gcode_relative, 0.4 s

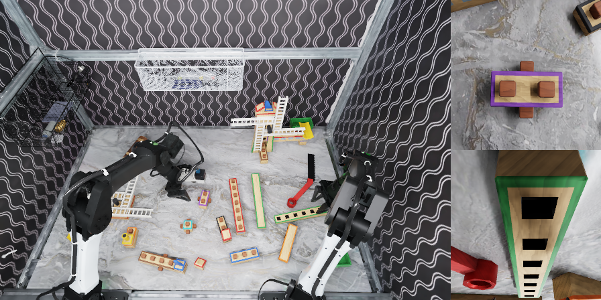R 308 -426 65, -9 43 -90, -98 -18 1, 45. L 364 37 81, -11 -48 -87, -99 15 4, 78. Camera -101 -108 914, 62 1 -79, 1 -100 -1

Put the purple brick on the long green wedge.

T1 G91 G1 X0.0 Y0.0 Z0.0 A0.0 B0.0 C0.0 S45.1
T2 G91 G1 X-1.7 Y-4.4 Z-8.2 A0.1 B0.2 C0.0 S77.8
